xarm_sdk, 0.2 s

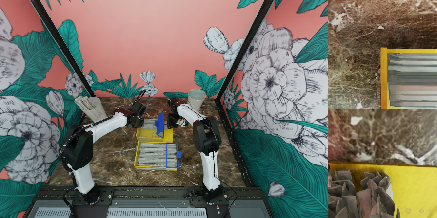R 407 -104 49, 3 27 -96, -100 2 -2, 25. L 402 111 81, 40 1 -92, -3 -100 -2, 34. Camera -52 -61 799, 64 -1 -77, 0 -100 1
right.set_servo_cartesian([406.7, -103.8, 48.6, -178.7, 15.8, -91.0])
right.set_gripper_position(224)
left.set_servo_cartesian([402.1, 110.5, 81.2, -178.6, -23.7, -2.3])
left.set_gripper_position(303)

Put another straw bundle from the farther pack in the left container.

right.set_servo_cartesian([405.0, -102.5, 27.8, -180.9, 14.9, -91.6])
right.set_gripper_position(185)
left.set_servo_cartesian([406.0, 109.8, 82.1, -180.1, -23.8, -2.7])
left.set_gripper_position(266)
